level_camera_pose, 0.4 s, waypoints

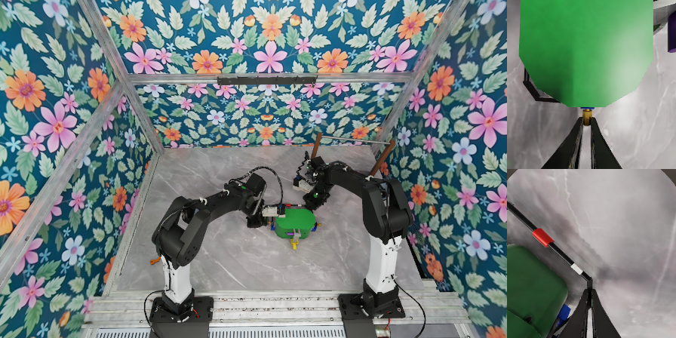R 229 852 476, -18 98 -5, 72 16 68, 5. L 42 829 397, 47 88 -3, -3 -2 -100, 11. Camera 888, -1 78 63, 100 1 0
R557713369482598495572516568005 L511707349547588497497498400011

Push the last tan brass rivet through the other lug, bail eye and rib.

R556713369481598496572517568000 L513707349547588497496499400000
